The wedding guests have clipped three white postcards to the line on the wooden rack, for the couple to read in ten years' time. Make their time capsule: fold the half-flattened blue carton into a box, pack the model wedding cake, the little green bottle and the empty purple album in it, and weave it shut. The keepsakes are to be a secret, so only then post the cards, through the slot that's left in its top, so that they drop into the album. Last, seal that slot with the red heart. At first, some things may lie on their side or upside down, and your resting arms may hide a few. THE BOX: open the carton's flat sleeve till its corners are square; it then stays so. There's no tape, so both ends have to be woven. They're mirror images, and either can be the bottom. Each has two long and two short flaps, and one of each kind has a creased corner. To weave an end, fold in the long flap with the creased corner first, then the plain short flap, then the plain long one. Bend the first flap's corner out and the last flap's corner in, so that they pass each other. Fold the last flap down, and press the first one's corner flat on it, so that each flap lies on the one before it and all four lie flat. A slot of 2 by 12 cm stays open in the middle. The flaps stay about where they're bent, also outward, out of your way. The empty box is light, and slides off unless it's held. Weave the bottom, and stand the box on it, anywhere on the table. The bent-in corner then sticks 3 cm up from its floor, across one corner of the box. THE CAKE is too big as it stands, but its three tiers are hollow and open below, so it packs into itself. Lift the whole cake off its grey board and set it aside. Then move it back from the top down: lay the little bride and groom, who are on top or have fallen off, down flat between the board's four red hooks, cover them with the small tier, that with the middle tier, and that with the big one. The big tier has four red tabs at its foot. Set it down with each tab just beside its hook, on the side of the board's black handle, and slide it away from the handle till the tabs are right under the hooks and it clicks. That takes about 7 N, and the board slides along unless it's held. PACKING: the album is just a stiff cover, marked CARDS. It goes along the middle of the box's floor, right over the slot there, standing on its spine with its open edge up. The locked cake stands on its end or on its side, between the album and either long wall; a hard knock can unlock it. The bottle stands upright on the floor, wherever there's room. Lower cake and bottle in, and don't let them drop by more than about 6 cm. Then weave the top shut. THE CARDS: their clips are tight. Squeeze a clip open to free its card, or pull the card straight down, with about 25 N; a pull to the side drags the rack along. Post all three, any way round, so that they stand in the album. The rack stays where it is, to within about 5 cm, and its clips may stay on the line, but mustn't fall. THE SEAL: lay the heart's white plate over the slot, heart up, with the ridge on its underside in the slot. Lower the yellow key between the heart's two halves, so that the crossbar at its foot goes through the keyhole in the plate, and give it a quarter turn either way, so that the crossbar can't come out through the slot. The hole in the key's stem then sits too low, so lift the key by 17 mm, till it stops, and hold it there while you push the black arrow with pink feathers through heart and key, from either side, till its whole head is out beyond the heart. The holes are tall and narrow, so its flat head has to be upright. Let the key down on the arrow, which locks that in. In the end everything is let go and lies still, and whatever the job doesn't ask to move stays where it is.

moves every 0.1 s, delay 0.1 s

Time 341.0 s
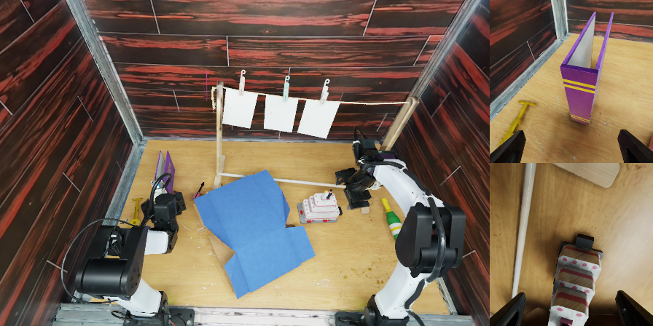C552 R587698371487598515517517403092 L425705374459541582591507542091

R487505490482512514500
R491506492487509510500
R494507493490507506500
R496506496493505505500
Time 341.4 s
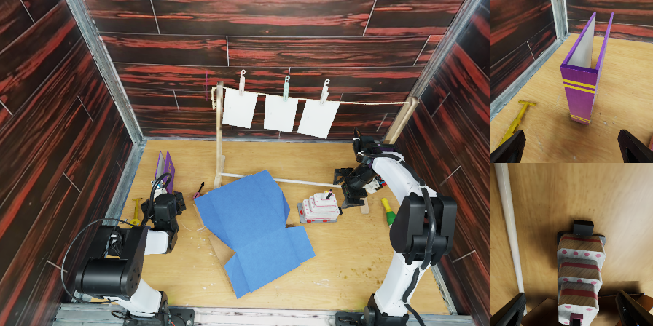C552 R585700372477597508507509401092 L425705374459541582591507542091

R497505498494504503500
R498507495494503502500
R499508494493502501500
R500509492493502501500
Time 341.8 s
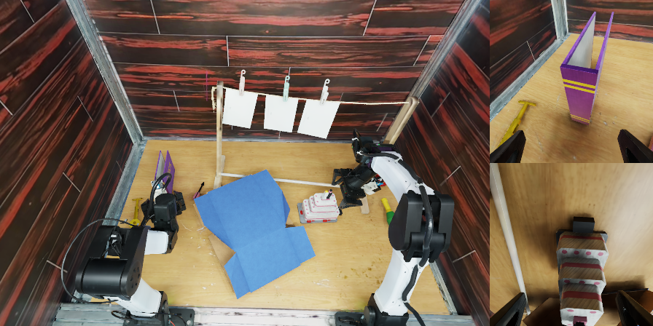C552 R584701372475597507504508400092 L425705374459541582591507542091

R500508492493502501500
R500505492494501501500
R500504493495501500500
R501504493495501500500
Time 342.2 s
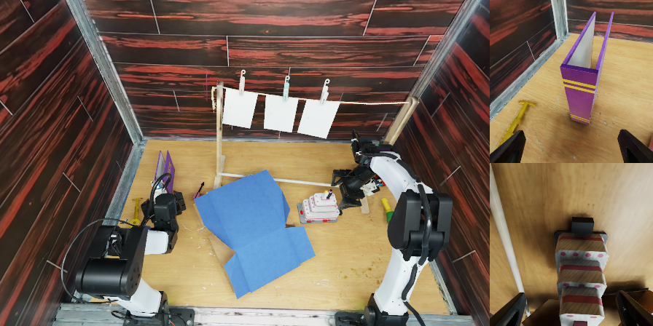C552 R584702372474597505504507400092 L425705374459541582591507542091

R501504493495501500500
R501504493495501500500
R501503493495501500500
R501502494496501500500
R501500496
R501499498
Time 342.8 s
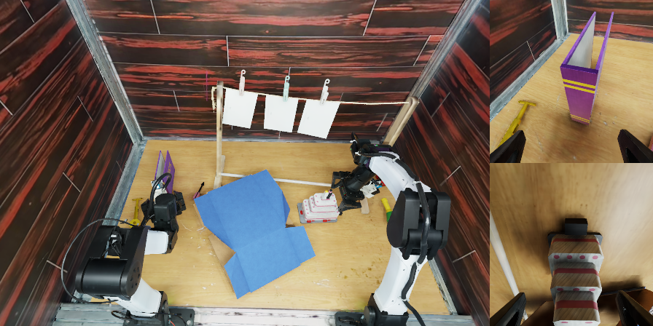C552 R584703370474597501503502400092 L425705374459541582591507542091

R500499500
hold
hold
hold
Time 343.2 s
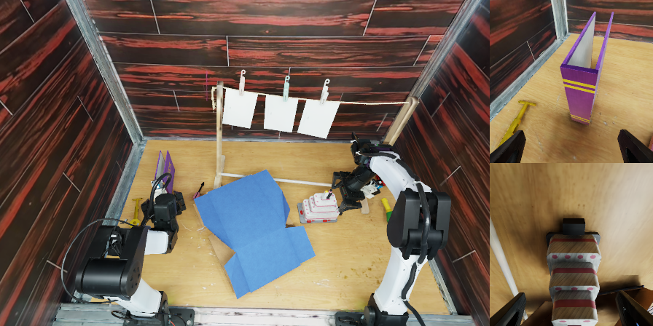C552 R584703370474597501503502400092 L425705374459541582591507542091

hold
R495513495499499500500
R491524491497499501500
R490529489496498501500
R490529492
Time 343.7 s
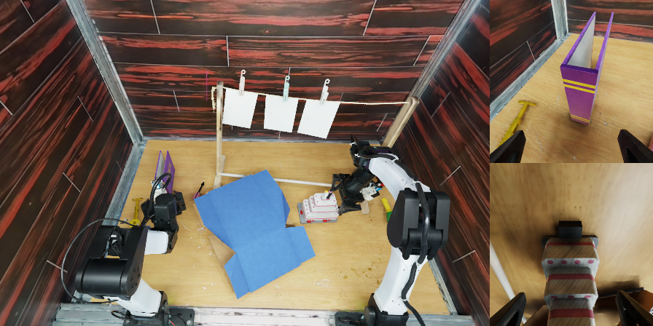C552 R583708368474597498502499400092 L425705374459541582591507542091

R490526497
R492524498
R493520500500500500500
R494517500
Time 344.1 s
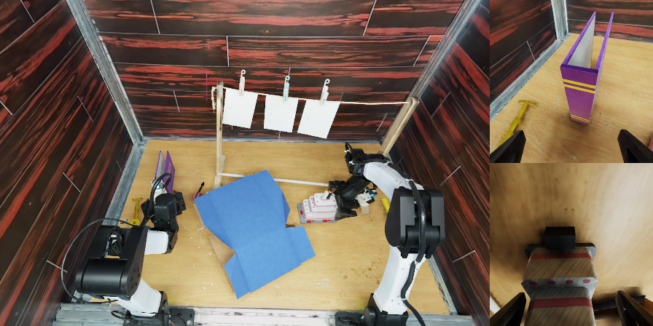C552 R582714367474596497503498400092 L425705374459541582591507542091

R494515500
R495512498
R496509498
R496507497
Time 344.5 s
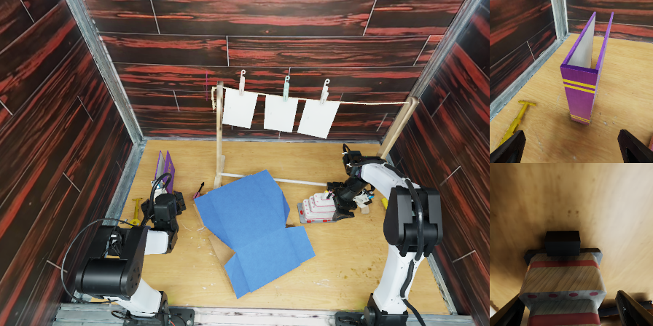C552 R581716367474596498503498400092 L425705374459541582591507542091

R497507496
R498505498500499500500
R500504500501500500500
R501501503
